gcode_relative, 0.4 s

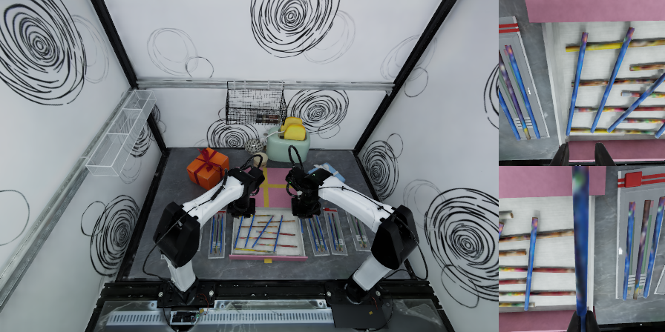R 251 -130 129, -1 -1 -100, -5 -100 1, 6. L 253 109 129, -1 0 -100, -5 -100 0, 20. Camera -117 97 884, 64 -2 -77, -1 -100 2

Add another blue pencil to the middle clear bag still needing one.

T1 G91 G1 X-15.3 Y-102.7 Z-19.4 A0.1 B0.2 C-1.0 S0.0
T2 G91 G1 X-13.2 Y-25.4 Z-46.2 A0.0 B0.3 C-11.0 S20.0
